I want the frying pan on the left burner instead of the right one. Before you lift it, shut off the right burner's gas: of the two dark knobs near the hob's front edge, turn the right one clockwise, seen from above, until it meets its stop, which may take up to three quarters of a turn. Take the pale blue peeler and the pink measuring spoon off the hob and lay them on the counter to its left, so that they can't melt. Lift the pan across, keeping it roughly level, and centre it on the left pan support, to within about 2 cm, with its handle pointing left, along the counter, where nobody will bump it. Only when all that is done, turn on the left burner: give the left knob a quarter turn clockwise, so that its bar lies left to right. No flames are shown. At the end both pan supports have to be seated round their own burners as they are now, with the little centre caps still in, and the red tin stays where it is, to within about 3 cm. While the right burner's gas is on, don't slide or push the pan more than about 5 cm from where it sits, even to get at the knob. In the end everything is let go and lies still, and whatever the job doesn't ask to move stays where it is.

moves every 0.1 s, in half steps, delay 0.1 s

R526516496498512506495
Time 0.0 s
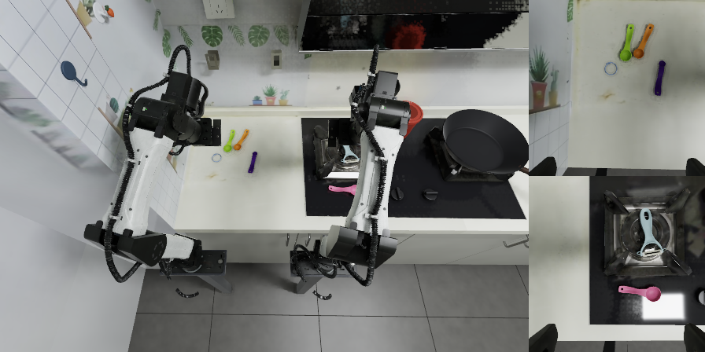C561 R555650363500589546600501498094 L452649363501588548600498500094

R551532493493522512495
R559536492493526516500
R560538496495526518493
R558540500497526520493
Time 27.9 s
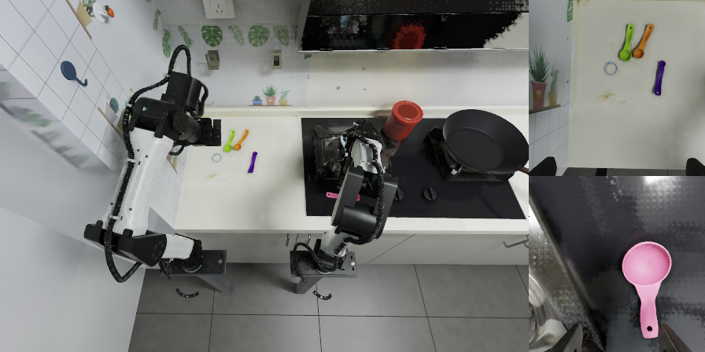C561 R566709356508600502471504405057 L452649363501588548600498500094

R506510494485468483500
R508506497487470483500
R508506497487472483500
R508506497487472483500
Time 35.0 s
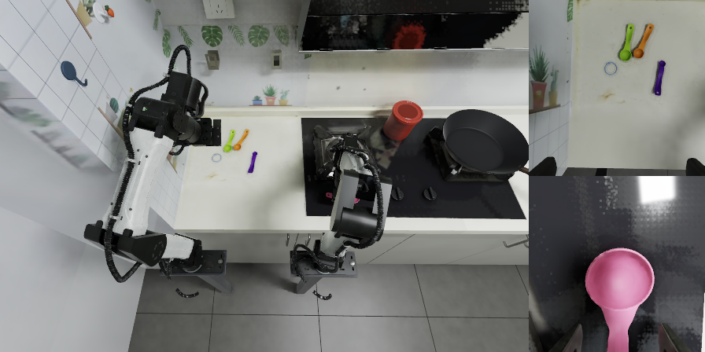C561 R564718350517598498485500401057 L452649363501588548600498500094

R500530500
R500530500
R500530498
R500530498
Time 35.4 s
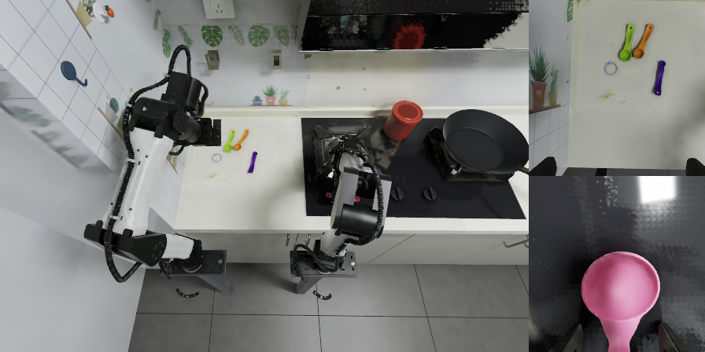C561 R564721350517598498485500401057 L452649363501588548600498500094

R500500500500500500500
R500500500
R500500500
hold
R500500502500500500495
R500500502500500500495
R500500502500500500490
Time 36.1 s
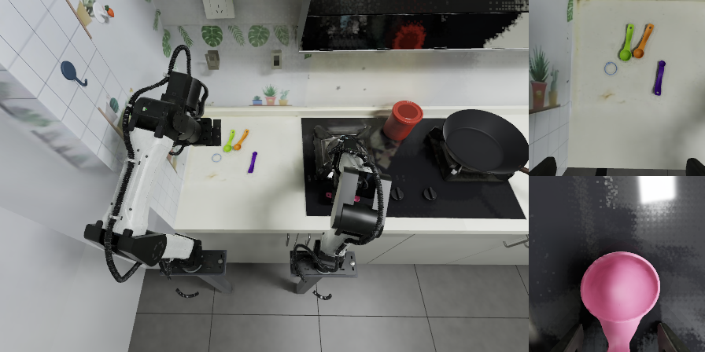C561 R564721350517598498485500401054 L452649363501588548600498500094

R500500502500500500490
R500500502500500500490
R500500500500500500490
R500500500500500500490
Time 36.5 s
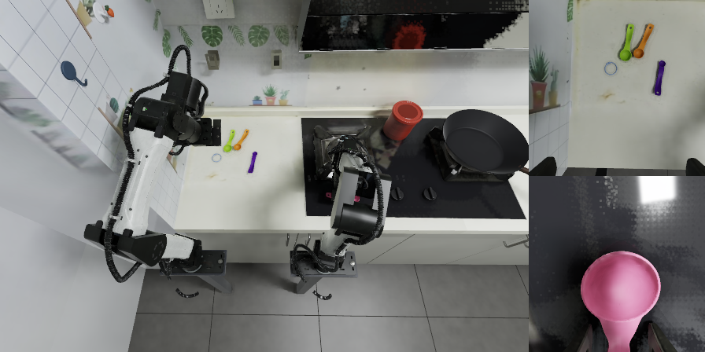C561 R564721350517598498485500401040 L452649363501588548600498500094

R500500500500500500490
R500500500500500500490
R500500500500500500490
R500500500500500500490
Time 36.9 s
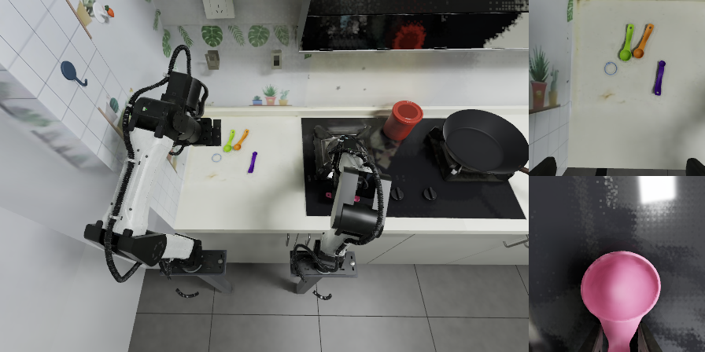C561 R564721350517598498485500401027 L452649363501588548600498500094

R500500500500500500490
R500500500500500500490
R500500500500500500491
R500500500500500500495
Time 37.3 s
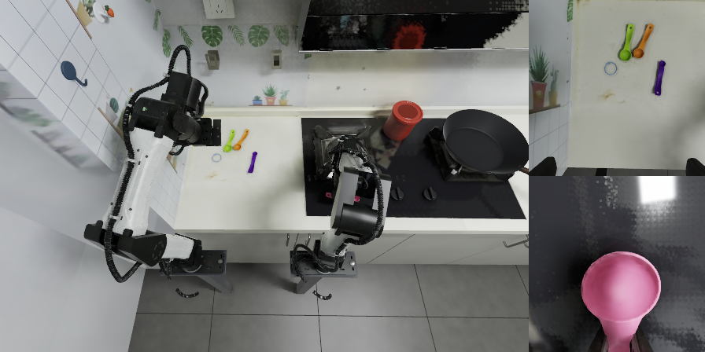C561 R564721350517598498485500401018 L452649363501588548600498500094

R500500500500500500495
R500474500500498500495
R500450500500496500505
R468430504500480500500
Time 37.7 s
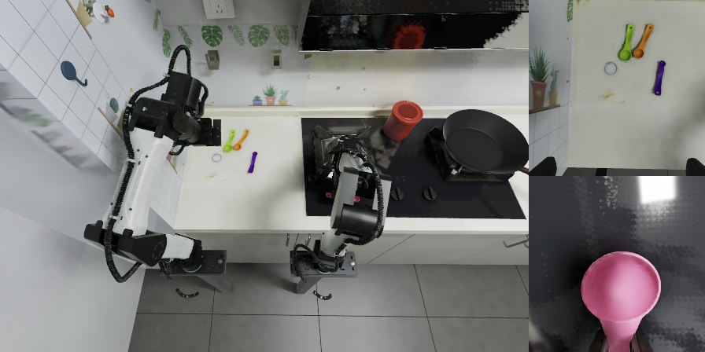C561 R564720350517598498485500401018 L452649363501588548600498500094

R437422510500464502500
R414446505496458502500
R412470497492462503500
R414488493490468503500
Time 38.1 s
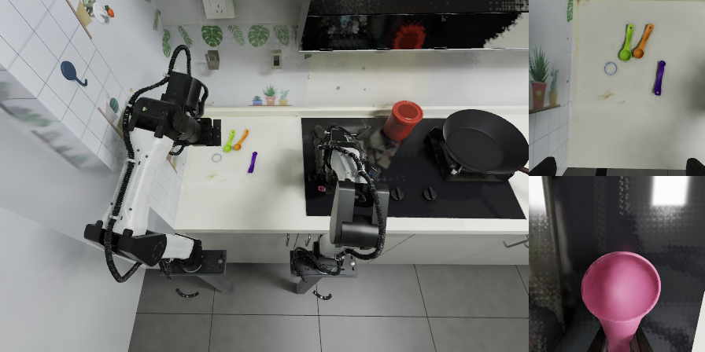C561 R556711353518598505500505400018 L452649363501588548600498500094

R440490494494480502500
R440490502496484502500
R434492506498484502500
R417492509498478502500
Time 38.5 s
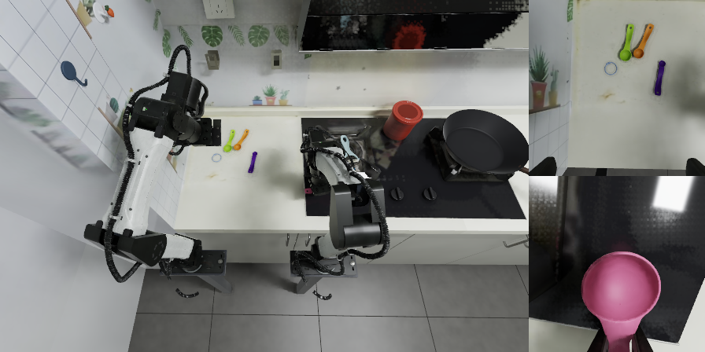C561 R542710353517598505519502402018 L452649363501588548600498500094

R437498506496486502500
R440502504494486500500
R436504504492484500500
R417502507494478500500
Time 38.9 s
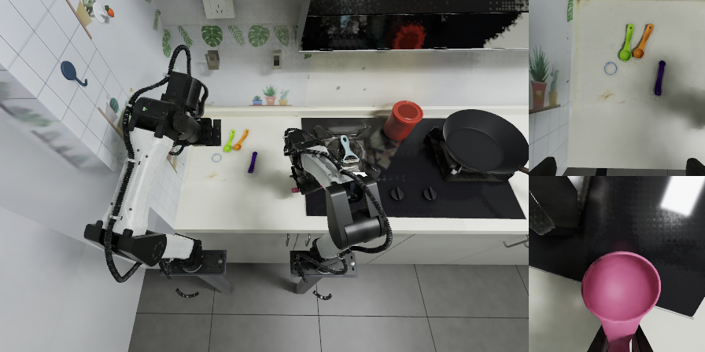C561 R530709354516598509532503405018 L452649363501588548600498500094

R439502506494486500500
R441508506494484498500
R437514506494482498500
R427518508494476496500
